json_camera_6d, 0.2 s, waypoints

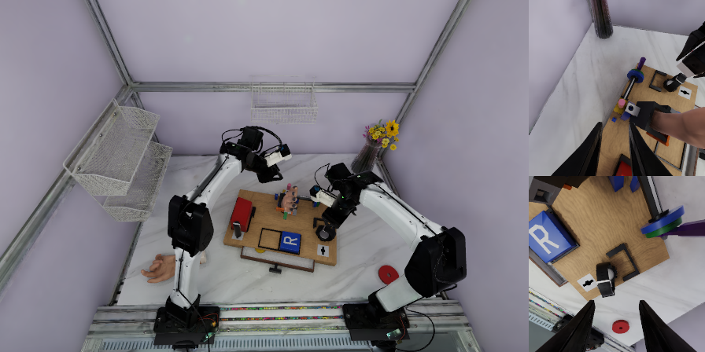R 246 152 833, -6 54 84, 67 -60 44, 55. L 51 -9 867, 68 28 68, 27 76 -59, 35. Camera 883, 1 -63 -77
{"right": {"position": [0.246, 0.152, 0.833], "rotation": [-0.740, -0.590, 0.322, 0.669, -0.600, 0.438], "gripper": 0.055}, "left": {"position": [0.051, -0.009, 0.867], "rotation": [0.680, -0.586, -0.441, 0.275, 0.761, -0.588], "gripper": 0.035}}

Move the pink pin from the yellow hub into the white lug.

{"right": {"position": [0.240, 0.161, 0.826], "rotation": [-0.784, -0.495, 0.375, 0.621, -0.603, 0.501], "gripper": 0.055}, "left": {"position": [0.052, -0.009, 0.866], "rotation": [0.681, -0.584, -0.442, 0.272, 0.762, -0.587], "gripper": 0.034}}
